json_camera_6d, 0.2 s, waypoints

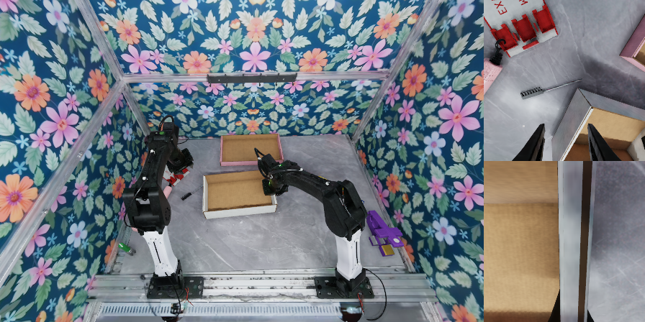R 138 139 975, -1 41 91, 99 -10 6, 10. L -241 35 923, 15 43 89, 85 -51 10, 42. Camera 910, -2 -61 -79
{"right": {"position": [0.138, 0.139, 0.975], "rotation": [-0.112, -0.905, 0.411, 0.994, -0.098, 0.055], "gripper": 0.010}, "left": {"position": [-0.241, 0.035, 0.923], "rotation": [-0.497, -0.743, 0.448, 0.854, -0.511, 0.101], "gripper": 0.042}}

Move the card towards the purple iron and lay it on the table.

{"right": {"position": [0.145, 0.138, 0.975], "rotation": [-0.109, -0.905, 0.412, 0.994, -0.107, 0.029], "gripper": 0.000}, "left": {"position": [-0.241, 0.034, 0.921], "rotation": [-0.498, -0.743, 0.448, 0.853, -0.513, 0.098], "gripper": 0.042}}
